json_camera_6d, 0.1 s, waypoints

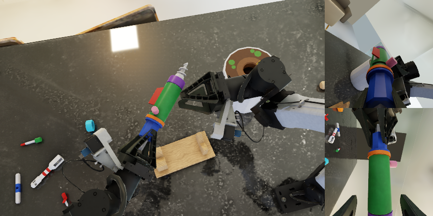R 50 -20 635, -98 20 -9, 2 -31 -95, 61. L -29 59 610, 45 -85 26, 43 -5 -90, 30. Camera 844, -8 -38 -92
{"right": {"position": [0.050, -0.020, 0.635], "rotation": [0.216, 0.931, -0.293, 0.023, -0.305, -0.952], "gripper": 0.061}, "left": {"position": [-0.029, 0.059, 0.610], "rotation": [-0.781, -0.518, -0.349, 0.433, -0.045, -0.900], "gripper": 0.030}}

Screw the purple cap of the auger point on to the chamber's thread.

{"right": {"position": [0.050, -0.020, 0.635], "rotation": [0.221, 0.933, -0.284, 0.023, -0.296, -0.955], "gripper": 0.061}, "left": {"position": [-0.031, 0.057, 0.611], "rotation": [-0.781, -0.513, -0.357, 0.440, -0.045, -0.897], "gripper": 0.000}}
